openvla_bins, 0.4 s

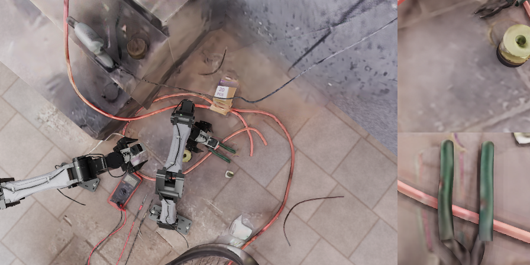R 34 39 1117, 56 37 74, -47 88 -9, 92. L -240 76 1011, 63 -24 74, 43 90 -7, 91. Camera 1205, 0 -8 -100

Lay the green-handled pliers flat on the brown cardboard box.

147 143 155 127 129 128 255 128 128 128 128 128 128 255
